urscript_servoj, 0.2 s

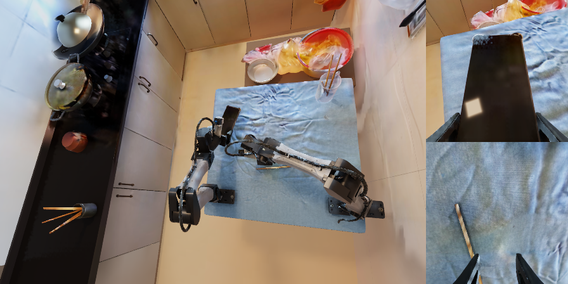R joints 63 116 96 -60 5 -27, 204 65 94, 15 11 -98, 99 -1 15, 41. L joints 1 70 26 6 16 12, 333 266 101, 76 -27 -59, -34 -94 0, 81. Camera 2 4 1060, 25 30 -92, 8 -95 -29
servoj([1.1080, 2.0286, 1.6684, -1.0463, 0.0865, -0.4699]) # right
rq_move(142) # right
servoj([0.0094, 1.2199, 0.4469, 0.1098, 0.2784, 0.2160]) # left
rq_move(33) # left

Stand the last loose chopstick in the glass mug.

servoj([1.1705, 2.1441, 1.8114, -1.2390, 0.0632, -0.4751]) # right
rq_move(141) # right
servoj([0.0065, 1.2188, 0.4488, 0.1188, 0.2781, 0.2147]) # left
rq_move(146) # left
